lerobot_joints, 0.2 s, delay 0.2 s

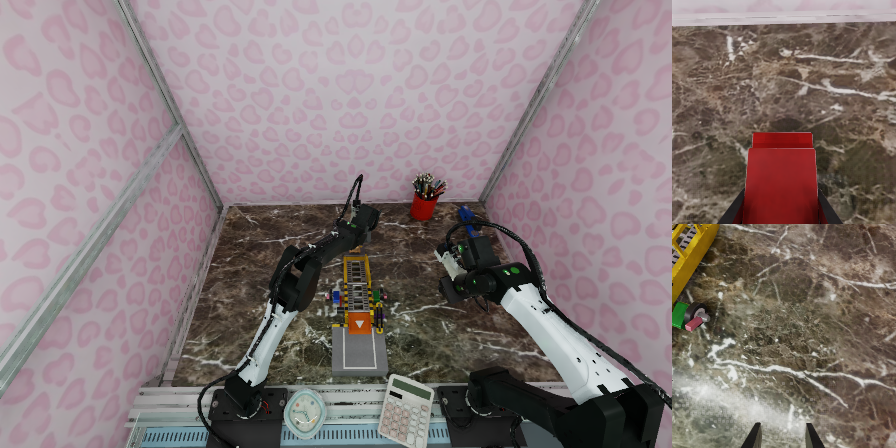R joints 12 64 55 -57 -3 -8, 250 -241 163, 40 14 -91, 34 -94 1, 28. L joints -36 142 118 -28 -23 -26, 543 -5 61, 69 -1 -72, -2 -100 -1, 40. Camera -122 59 876, 65 1 -76, -1 -100 -2
{"right_j1.pos": 11.6, "right_j2.pos": 63.6, "right_j3.pos": 55.5, "right_j4.pos": -56.8, "right_j5.pos": -2.7, "right_j6.pos": -7.7, "right_grip.pos": 31, "left_j1.pos": -35.6, "left_j2.pos": 141.9, "left_j3.pos": 118.5, "left_j4.pos": -27.8, "left_j5.pos": -23.5, "left_j6.pos": -25.8, "left_grip.pos": 44}

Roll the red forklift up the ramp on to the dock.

{"right_j1.pos": 11.6, "right_j2.pos": 63.6, "right_j3.pos": 55.5, "right_j4.pos": -56.8, "right_j5.pos": -2.7, "right_j6.pos": -7.7, "right_grip.pos": 30, "left_j1.pos": -35.6, "left_j2.pos": 142.3, "left_j3.pos": 118.6, "left_j4.pos": -27.5, "left_j5.pos": -23.4, "left_j6.pos": -25.9, "left_grip.pos": 29}
